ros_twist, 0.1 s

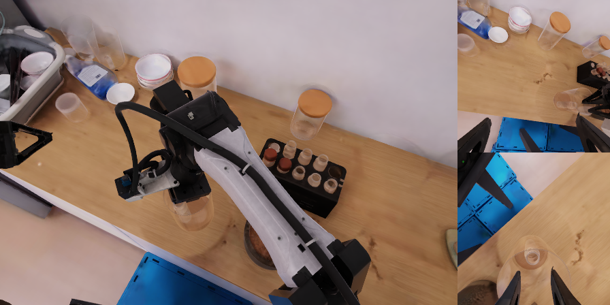R 278 151 175, -16 35 -92, 82 57 8, 31. L 278 385 310, 65 -27 -71, -5 -95 31, 92. Camera 102 9 703, 47 9 -88, 19 -98 0

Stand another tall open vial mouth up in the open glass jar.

right_twist: {linear: {x: 0.052, y: -0.128, z: 0.016}, angular: {x: -0.11, y: 0.13, z: -0.61}}
right_gripper: {position: 0.030}
left_twist: {linear: {x: 0.000, y: 0.000, z: 0.000}, angular: {x: 0.00, y: 0.00, z: 0.00}}
left_gripper: {position: 0.092}
